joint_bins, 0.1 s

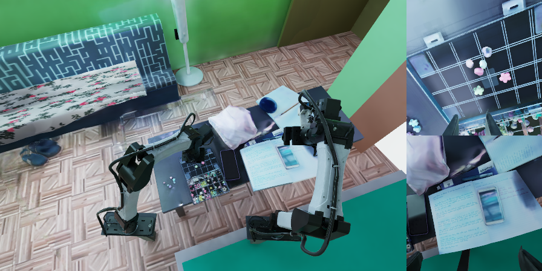R joints -12 78 99 -84 -6 -11, 278 -349 311, 47 1 -88, 2 -100 0, 92. L joints -43 116 90 -62 0 -45, 282 46 60, 2 -1 -100, 3 -100 1, 24. Camera -142 -20 993, 52 2 -85, 3 -100 -1

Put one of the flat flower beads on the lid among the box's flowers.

128 128 128 128 128 128 255 128 128 127 130 128 128 65
